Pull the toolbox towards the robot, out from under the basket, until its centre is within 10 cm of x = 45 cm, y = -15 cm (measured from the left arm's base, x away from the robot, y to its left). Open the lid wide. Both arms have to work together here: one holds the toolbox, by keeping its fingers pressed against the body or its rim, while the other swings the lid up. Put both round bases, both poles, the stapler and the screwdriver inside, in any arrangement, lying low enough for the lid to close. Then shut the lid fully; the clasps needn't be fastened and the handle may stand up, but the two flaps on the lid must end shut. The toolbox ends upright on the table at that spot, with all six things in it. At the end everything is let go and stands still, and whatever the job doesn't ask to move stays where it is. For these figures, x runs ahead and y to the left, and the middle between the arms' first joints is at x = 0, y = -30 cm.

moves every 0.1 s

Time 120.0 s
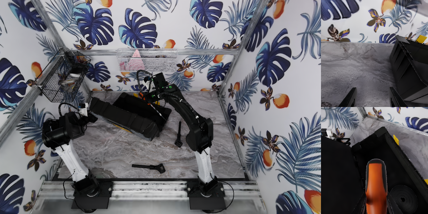C551 R471659394433565537569536563026 L383704405544518588588474461050

R443521526512476511490
R455551510506473506490
R464565501503473504490
R472561496502476504490
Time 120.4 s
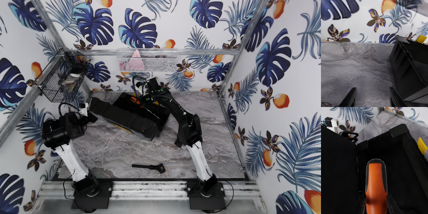C551 R459677397424562520552540576026 L383704405544518588588474461050

R475555495503480505490
R476547499504484505490
R477545502505487505490
R477547504505490504490
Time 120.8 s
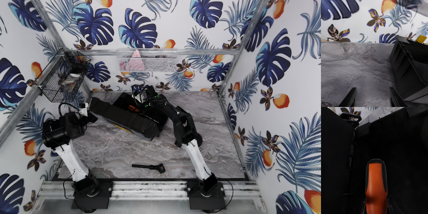C551 R453695396421560507540543581026 L383704405544518588588474461050

R478550505505493504490
R483545505505495504490
R487542504504496503490
R492535503503497502490
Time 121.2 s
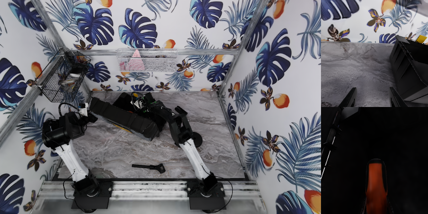C551 R449710395420560504537544582026 L383704405544518588588474461050

R495530502503498502490
R497520501503498502490
R496512502503498502490
R497508503504498501490
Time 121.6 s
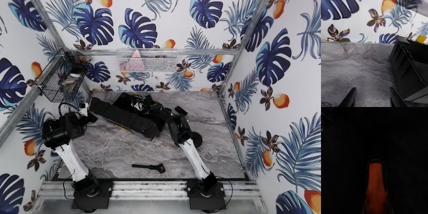C551 R449714395420560503536544582026 L383704405544518588588474461050

R497508504504498501490
R497508504504498501490
R497508504504498501490
R497508504504498501490
R497508504504498501490
R498508504504498501490
R498507504504499501490
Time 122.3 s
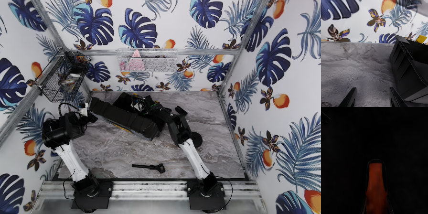C551 R449715394420559502535545582026 L383704405544518588588474461050

R499504505504499501490
R500501505504499501490
R500501504503499500490
R501502504503499500490
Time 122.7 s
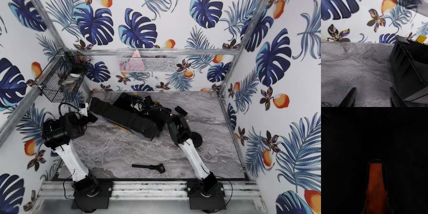C551 R448715395419559502535544583026 L383704405544518588588474461050

R501502504503500500490
R501501504
R501501504
R501501504
R501502504
R501502504
R501501504
R501501504
R501501504502500500523
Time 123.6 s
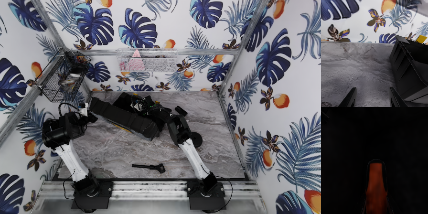C551 R448716395419559503534544583028 L383704405544518588588474461050

R501501504502500500523
R502501503502500500518
R503499502
R504500499498501498500
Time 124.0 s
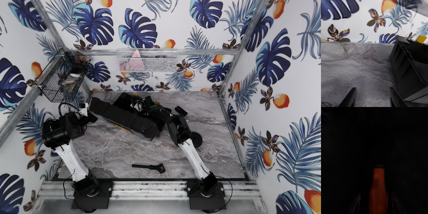C551 R447716396418558504533541585048 L383704405544518588588474461050

R506503496496500497500
R514489495496500497500
R522476495495501496500
R530457495497501496500
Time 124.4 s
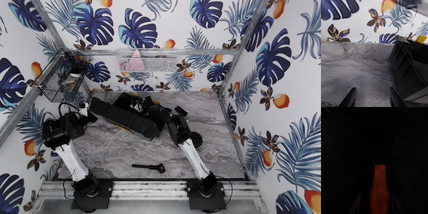C551 R449717394420559501532542585048 L383704405544518588588474461050

R537437497500502495500
R545417498507503494520
R549410497512503492520
R557417489515504488511
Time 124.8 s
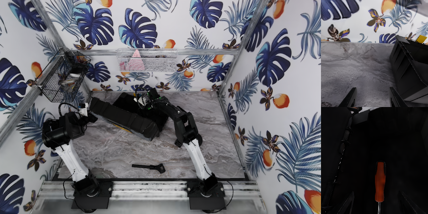C551 R459695396421561508534532588067 L383704405544518588588474461050

R564429483516505485500
R577459487511507484500
R586480498507509485500
R592502510503512487500
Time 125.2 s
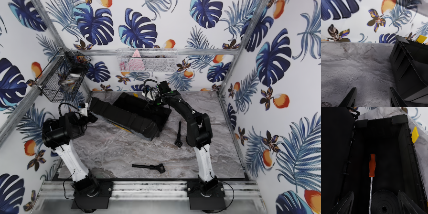C551 R480681395428566521541515590068 L383704405544518588588474461050

R594515515500513489500
R591515513500513491500
R587507512503512493500
R584498513506512494500
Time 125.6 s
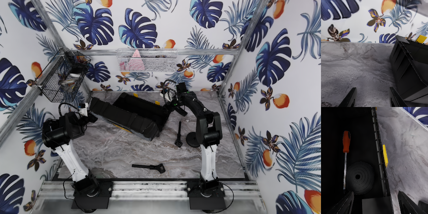C551 R509690402437572529554513583068 L383704405544518588588474461050

R582493516509512494500
R581497519510513494500
R580504520510514494500
R561521515506512495500
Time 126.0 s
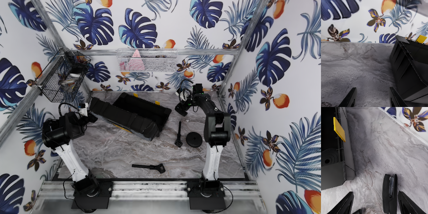C551 R534694409445571544565504576068 L383704405544518588588474461050

R543536512503510496500
R519540506499506497500
R503543501496503498500
R500529497495502498500
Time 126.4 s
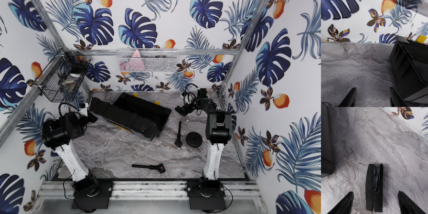C551 R542705413449571548569501572068 L383704405544518588588474461050

R500513496497502498500
R502503496498503499500
R503502495497503499500
R503503493496503499500
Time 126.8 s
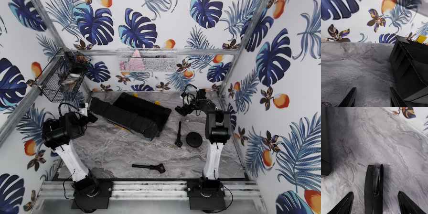C551 R541706413449571548569500573068 L383704405544518588588474461050

R503503492496503499500
R503503492496503499500
R503504492495503499500
R503503492495503499500
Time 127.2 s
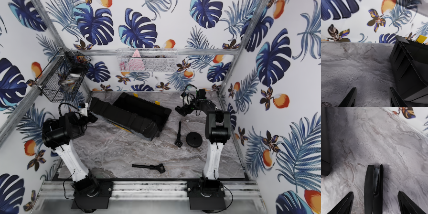C551 R541707414449571549569500573068 L383704405544518588588474461050

R503503492495503499500
R503503492495503499500
R503503492495503499500
R503503492495503499500
R502502492496502500500
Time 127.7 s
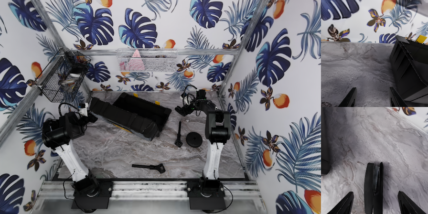C551 R542708413450572548569500572068 L383704405544518588588474461050

R501500494497502500500
R500498496
R500496497
R500496497
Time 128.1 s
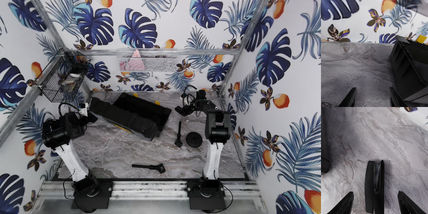C551 R542708412451573547570501571068 L383704405544518588588474461050

R500496497
R500496497
R500496497
R500495498
R500495498
R500495498
R496504505501504501500
R491513510503507501500
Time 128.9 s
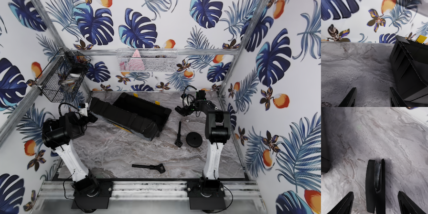C551 R541710412451574547571502570068 L383704405544518588588474461050

R489521512503506500500
R489527513502504500500
R495527512501503500500
R500526509501503500500
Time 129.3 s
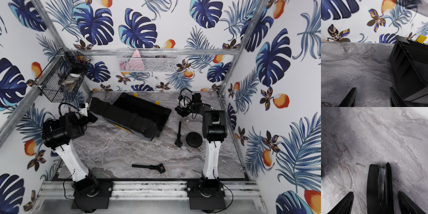C551 R537717414453574549573502568068 L383704405544518588588474461050

R501521507501503500500
R500517505
R500513504501501501460
R500510503500501501460
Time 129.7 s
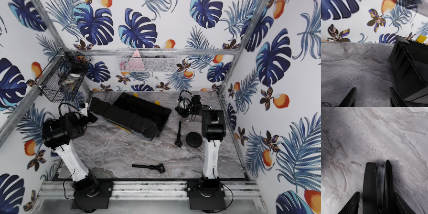C551 R538720414454573550574501567045 L383704405544518588588474461050

R500507503500500501470
R500507502500500501480
R500508501499500501480
R500509500498500501480
R500506497496500500490
R500502494495500500490
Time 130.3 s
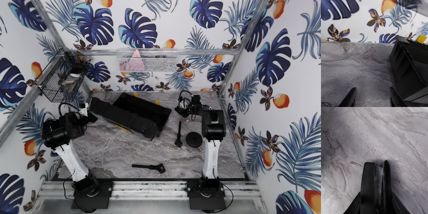C551 R538720414454573550574501567040 L383704405544518588588474461050

R500486492493501501490
R499471491492501501490
R496444493493500502490
R492418498497500503490
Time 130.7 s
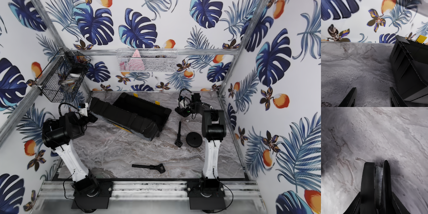C551 R537717412454578542574508566040 L383704405544518588588474461050

R477398502502498506490
R464391500504497509490
R444411488500495512490
R431434478495493514490
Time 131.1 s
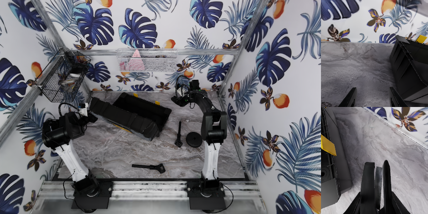C551 R529691415450574545573508568040 L383704405544518588588474461050

R424456472490493515490
R423464472488494514490
R423469475490494513490
R423475478491495511490
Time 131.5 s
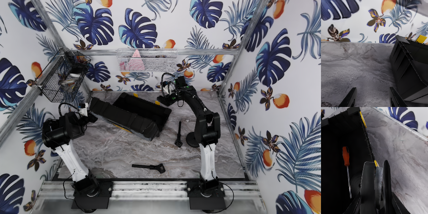C551 R504680406439571534565521573040 L383704405544518588588474461050

R423489476491494508490
R423499473491493505490
R426503473495493503490
R428502476500494501490
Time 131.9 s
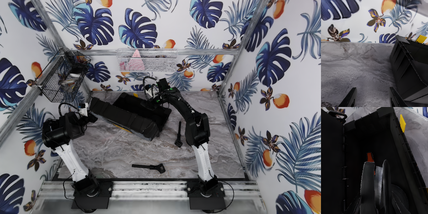C551 R475680394432571520555531578040 L383704405544518588588474461050

R430502490509497500490
R429503505517499499490
R451509539524506499490
R474514566528513499490
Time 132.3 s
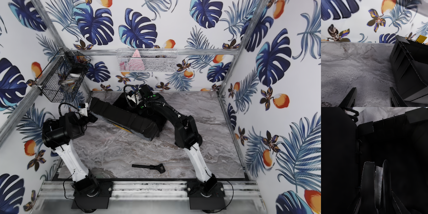C551 R453686391434572523551520584040 L383704405544518588588474461050

R491526577525515500490
R499532581523516501490
R495535565519512502490
R488536548516508503490
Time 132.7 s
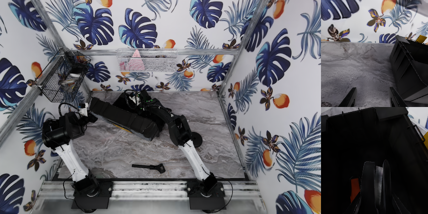C551 R453705408442571541562506578040 L383704405544518588588474461050

R487530532512504504490
R486524523511502505490
R488514517509501505490
R490511512508501504490
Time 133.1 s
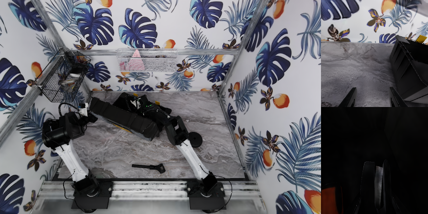C551 R452717412444570544564503577040 L383704405544518588588474461050

R493505509507500504490
R495504508505500503490
R495500508505500503490
R496500507504500502490
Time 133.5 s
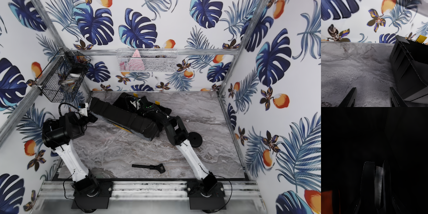C551 R451718413443568546564502577040 L383704405544518588588474461050

R496500507504500502490
R496500506504500502490
R497500507504500502490
R497500506504500502490
R497500506503500502490
R497500506503500502490
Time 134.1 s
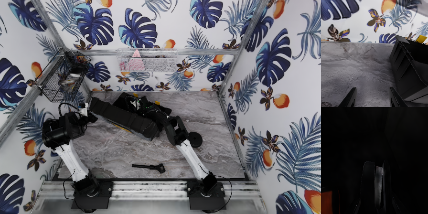C551 R451718413442567546564502577040 L383704405544518588588474461050

R497500506503500502490
R497500506503500502490
R497500506503500502490
R497500506503500502490
R497500506503500502525
R497500505503500502525
R498500504502500501519
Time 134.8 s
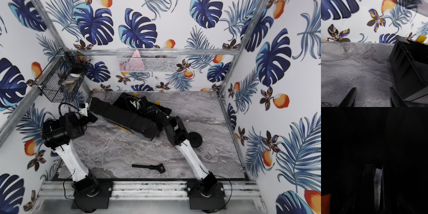C551 R450718414441566548564501577063 L383704405544518588588474461050

R499500502
hold
R500501500
R504490497
R508479494
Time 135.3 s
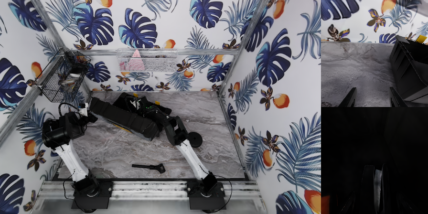C551 R450719414442566548564502577063 L383704405544518588588474461050

R512468489499500499500
R515450487499499500500
R517436482498499502500
R518429478498497504500
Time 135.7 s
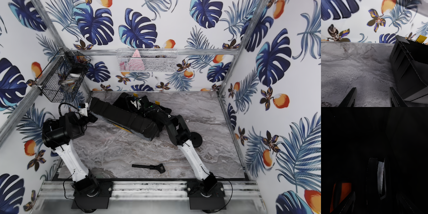C551 R453712409442568545563503577063 L383704405544518588588474461050

R522430466494496506495
R527435458490494507495
R538444446486494508500
R545450438483494509500
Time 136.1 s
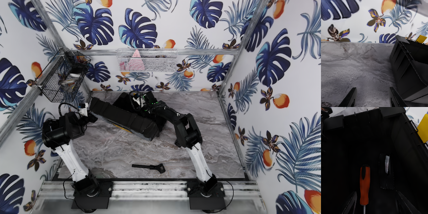C551 R461696397436568537559513580059 L383704405544518588588474461050

R554457435484495509500
R558459437486496509500
R564464444491498507500
R568467450496500505500
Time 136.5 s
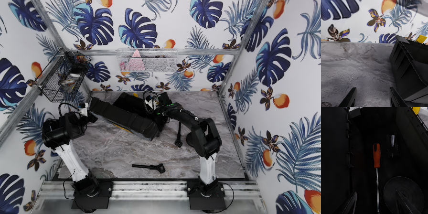C551 R481687381432567528558526577059 L383704405544518588588474461050

R571472453502501501500
R572475453507500498500
R563481444513497494500
R554487435516493491500
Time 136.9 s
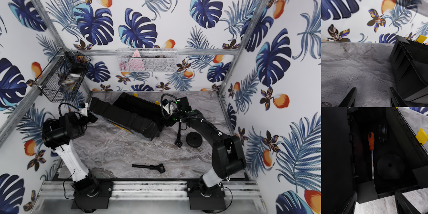C551 R502680370434566535561521576059 L383704405544518588588474461050

R533498422517486489500
R517505417518480486500
R502516416515476485500
R494523416512474485500
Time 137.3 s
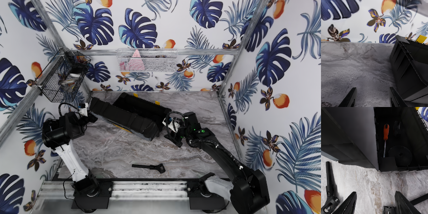C551 R508679345434565537548499588059 L383704405544518588588474461050

R488528421505476485500
R485530425500479486500
R472527439495484487500
R463526451492488488500
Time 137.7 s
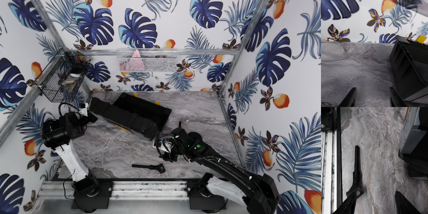C551 R497687318434573517516491598059 L383704405544518588588474461050

R465539465490494489500
R467545477492499490500
R481542489495502494500
R493537494497504496500
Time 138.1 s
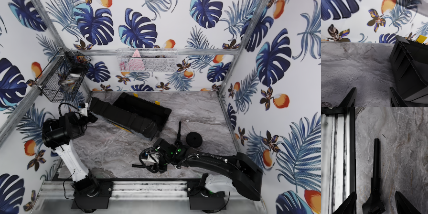C551 R488703308444583504507500600059 L383704405544518588588474461050

R501521499499504499500
R501507501500503500500
hold
R502499499
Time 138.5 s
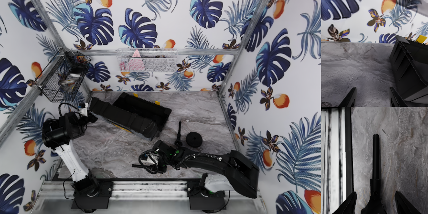C551 R487707309444583505509500600059 L383704405544518588588474461050

R503500499
R503500498
R504500498
R504500498
R504500498
R504500498
R504500498
R504500498
R504500498
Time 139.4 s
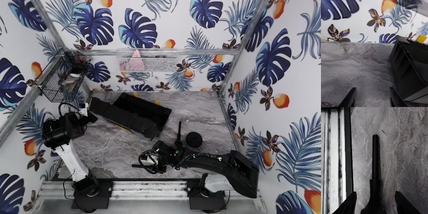C551 R487707309444583505510500600059 L383704405544518588588474461050

R497507501500501502500
R489515503502502504500
R487524503501501503500
R487529503
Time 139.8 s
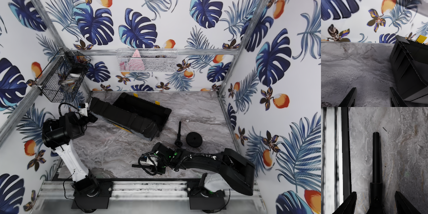C551 R486712309444583505511501599059 L383704405544518588588474461050

R489526504501501501500
R490521503
R493516502501500502500
R496515501500500501500
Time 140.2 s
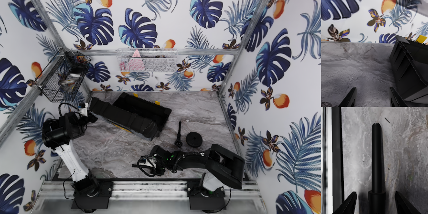C551 R484720309445583505511501599059 L383704405544518588588474461050

R498510501500500501460
R498506501500500501460
R499502501500500501466
R500503500500500500482
